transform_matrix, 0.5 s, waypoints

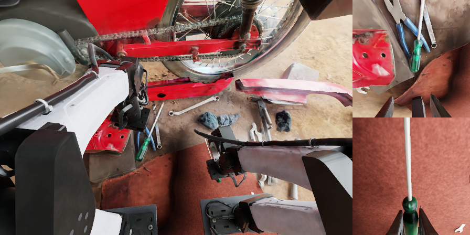R 144 -154 68, -1 -1 -100, 14 -99 1, 19. L 286 132 202, -4 2 -100, -28 -96 -1, 44. Camera 72 43 703, 44 -9 -90, -9 -99 6
right matrix: 0.989 0.145 -0.008 0.144 0.145 -0.989 -0.009 -0.154 -0.009 0.008 -1.000 0.068; gripper: 0.019
left matrix: 0.959 -0.283 -0.036 0.286 -0.282 -0.959 0.021 0.132 -0.040 -0.010 -0.999 0.202; gripper: 0.044

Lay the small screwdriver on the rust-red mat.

right matrix: 1.000 -0.019 -0.013 0.134 -0.019 -1.000 -0.008 -0.157 -0.013 0.008 -1.000 0.035; gripper: 0.012
left matrix: 0.918 -0.349 -0.190 0.291 -0.341 -0.937 0.073 0.116 -0.204 -0.002 -0.979 0.123
